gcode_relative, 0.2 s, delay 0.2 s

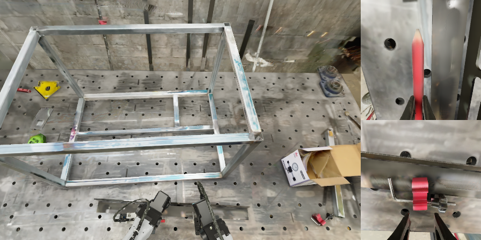R 223 -109 19, 14 -1 -99, 15 -99 3, 33. L 216 147 12, 1 22 -98, 100 1 1, 12. Camera 191 16 983, 49 1 -87, 6 -100 2

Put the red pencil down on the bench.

T1 G91 G1 X3.6 Y0.6 Z-8.8 A-0.1 B-0.3 C-0.2 S34.4
T2 G91 G1 X-0.9 Y-0.2 Z-4.6 A0.0 B0.0 C0.0 S6.2
